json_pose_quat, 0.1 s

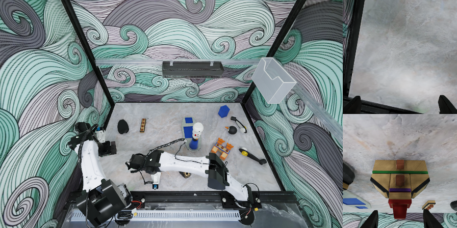R 168 141 102, 47 -3 -88, 2 100 -2, 52. L 196 412 170, 25 6 -97, 27 -96 0, 94. Camera -138 68 869, 66 -1 -75, 0 -100 0
{"right": {"position": [0.168, 0.141, 0.102], "rotation": [0.241, 0.009, 0.970, -0.012], "gripper": 0.052}, "left": {"position": [0.196, 0.412, 0.170], "rotation": [0.015, -0.983, -0.133, -0.129], "gripper": 0.094}}

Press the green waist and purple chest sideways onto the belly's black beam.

{"right": {"position": [0.173, 0.141, 0.118], "rotation": [0.255, 0.008, 0.967, -0.001]}, "left": {"position": [0.196, 0.413, 0.170]}}
